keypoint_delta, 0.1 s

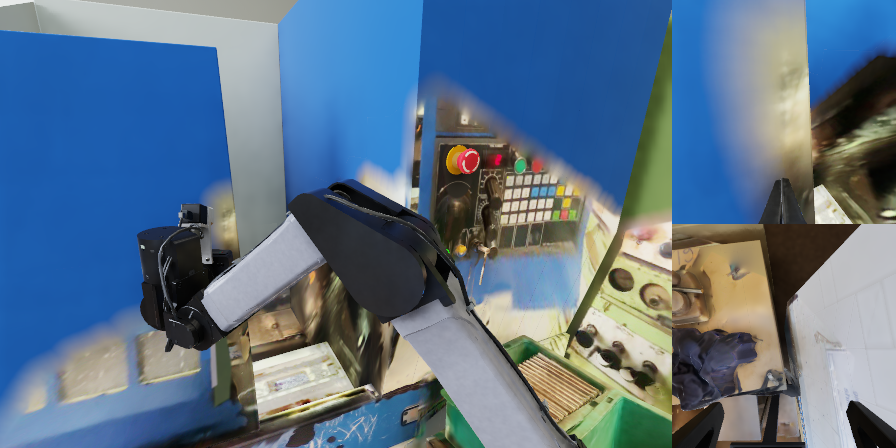R 646 123 -388, 47 88 10, 24 -2 -97, 92. L -212 225 558, 4 1 100, 100 -3 -4, 0. Camera 450, 0 28 96, 100 0 0

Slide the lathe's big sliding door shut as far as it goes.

R500500500 L512511525502504499502505499
